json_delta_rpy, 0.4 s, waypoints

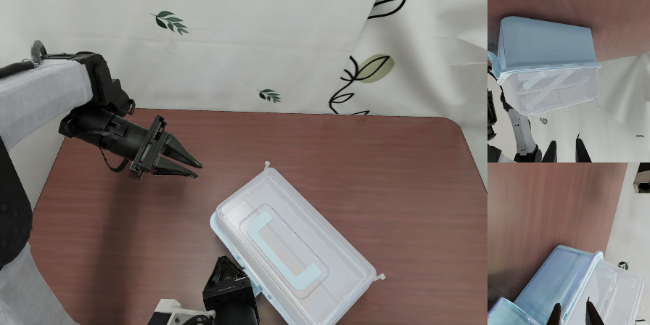R 157 36 81, 80 23 -55, 52 17 83, 18. L 304 99 139, -19 -88 -43, 95 -27 13, 13. Camera 74 3 573, 49 2 -87, 4 -100 0

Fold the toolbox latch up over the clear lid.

{"right": {"position": {"x": -12.4, "y": 5.3, "z": 2.9}, "rotation": {"roll": -8.0, "pitch": 17.9, "yaw": 7.2}, "grip": 0.37}, "left": {"position": {"x": 0.2, "y": -0.2, "z": 0.1}, "grip": 0.13}}
